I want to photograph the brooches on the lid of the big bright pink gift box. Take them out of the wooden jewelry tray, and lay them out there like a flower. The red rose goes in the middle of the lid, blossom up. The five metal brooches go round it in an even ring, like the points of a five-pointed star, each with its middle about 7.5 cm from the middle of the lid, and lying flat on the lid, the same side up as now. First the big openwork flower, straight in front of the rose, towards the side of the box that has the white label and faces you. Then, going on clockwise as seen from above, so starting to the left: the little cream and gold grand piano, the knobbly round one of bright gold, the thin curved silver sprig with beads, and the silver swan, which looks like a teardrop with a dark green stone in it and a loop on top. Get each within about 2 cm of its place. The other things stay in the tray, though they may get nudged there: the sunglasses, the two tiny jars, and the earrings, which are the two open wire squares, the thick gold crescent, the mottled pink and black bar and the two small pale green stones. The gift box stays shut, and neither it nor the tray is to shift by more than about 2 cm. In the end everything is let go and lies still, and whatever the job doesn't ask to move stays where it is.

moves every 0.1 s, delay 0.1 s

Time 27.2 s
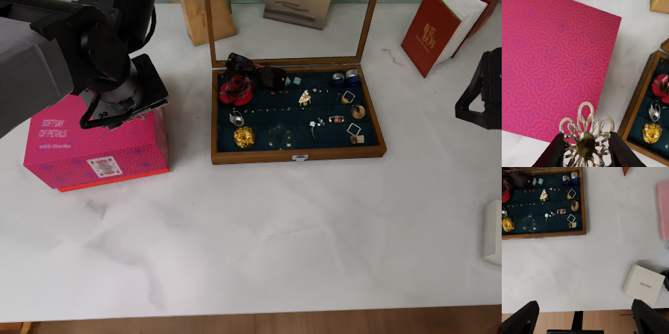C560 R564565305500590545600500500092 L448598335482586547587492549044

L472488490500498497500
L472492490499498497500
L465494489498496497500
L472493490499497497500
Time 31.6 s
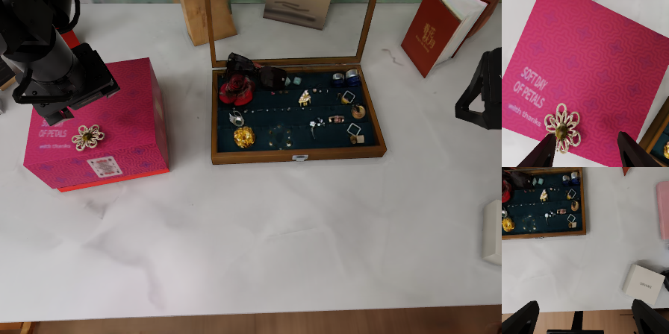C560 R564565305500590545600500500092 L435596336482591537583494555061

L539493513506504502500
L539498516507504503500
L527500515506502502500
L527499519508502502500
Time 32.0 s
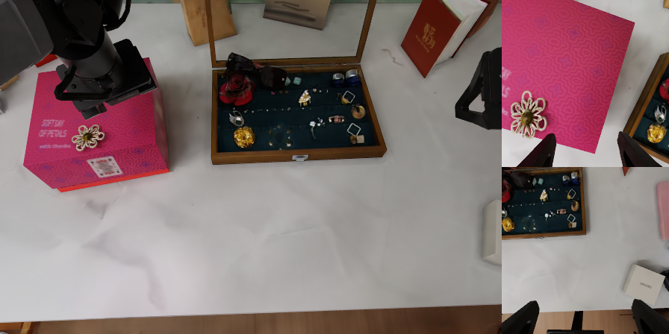C560 R564565305500590545600500500092 L448596337484590540588495547061

L531498522510502501500
L538498525511504501500
L532496522510503500500
L532496523511503500496
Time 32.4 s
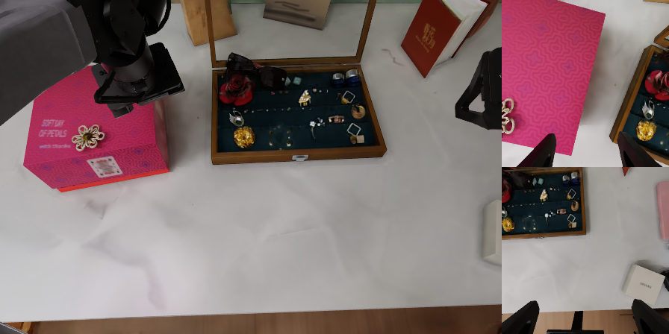C560 R564565305500590545600500500092 L456598340485589544590495542061

L533496525512503500500
L540498527513504500500
L534497523511503500500
L534497523511503500500
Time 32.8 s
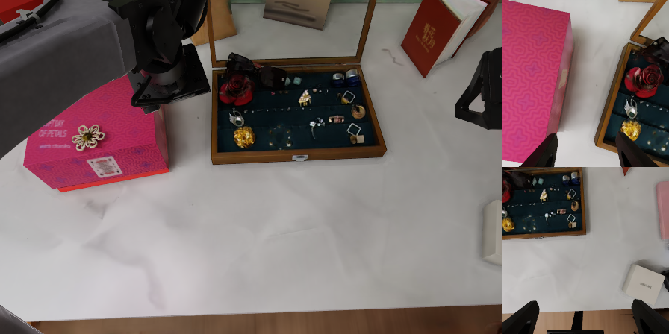C560 R564565305500590545600500500092 L466600344487586549593494536058

L535496525512503499500
L541498528513504499500
L534498522511503499500
L535498522510503499495
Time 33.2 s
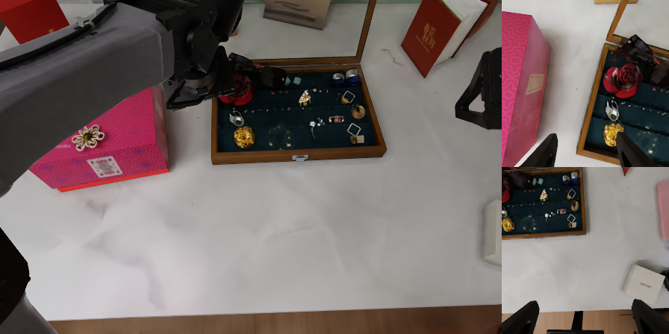C560 R564565305500590545600500500092 L478603349490583555596493528058

L536497524511503499495
L543498527512505499500
L536498521510504499500
L536499520509505500500
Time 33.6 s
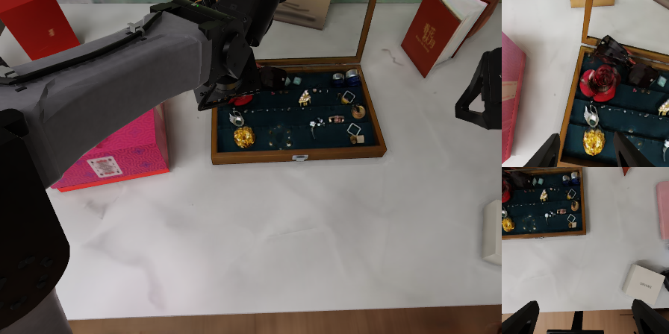C560 R564565305500590545600500500092 L489606353493580559597492522054

L537498522509505501500
L544499525510506501500
L536499519508505501500
L536501517507506502500
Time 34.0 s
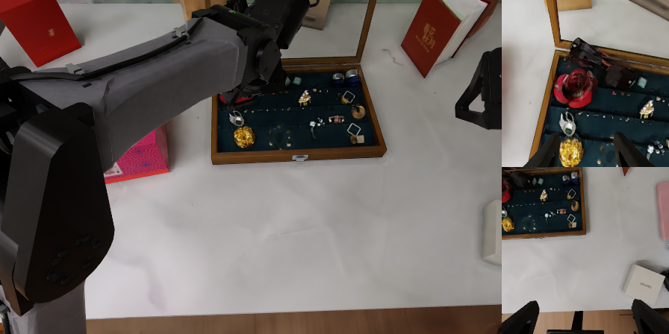C560 R564565305500590545600500500092 L499608357496578563598492516054

L536500519507506502500
L543501523508507503500
L534502516506506503500
L535507513505507503500
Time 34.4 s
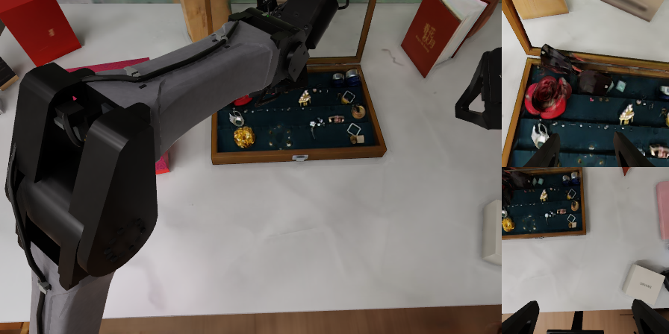C560 R564565305500590545600500500092 L508609362499576565599492511054

L535508514505507504500
L540510518505507504500
L531510511504506504500
L524517506501505506500
